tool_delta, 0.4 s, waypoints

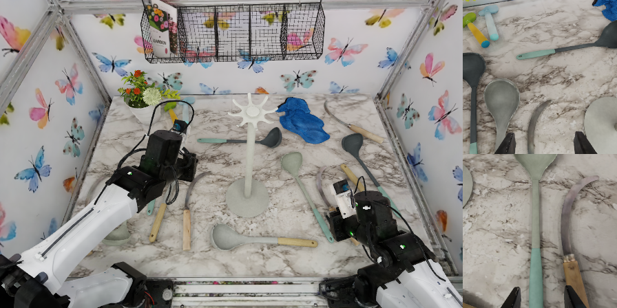R 273 743 302, -21 74 63, 95 0 31, 36. L -135 637 427, 21 66 72, 97 -2 -26, 44. Camera 835, -2 83 56, 100 2 0

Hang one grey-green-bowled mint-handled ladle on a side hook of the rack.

R498500501500500500499 L464388535508438493501
